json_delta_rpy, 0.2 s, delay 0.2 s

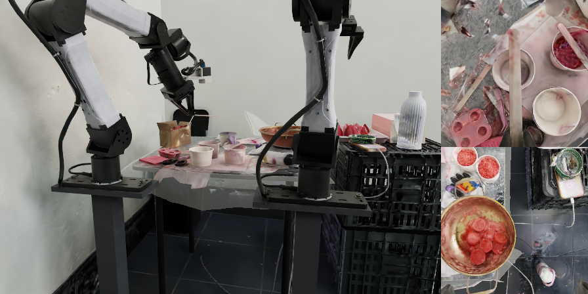R 270 -275 305, 46 -1 -89, 2 -100 2, 92. L 250 104 149, 38 -34 -86, -72 -69 -4, 8. Camera -653 -174 248, 96 20 -21, 20 -98 0

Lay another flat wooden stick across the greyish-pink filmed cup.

{"left": {"position": {"x": 4.8, "y": -1.7, "z": -11.5}, "rotation": {"roll": -1.4, "pitch": -1.3, "yaw": -1.3}, "grip": 0.03}}
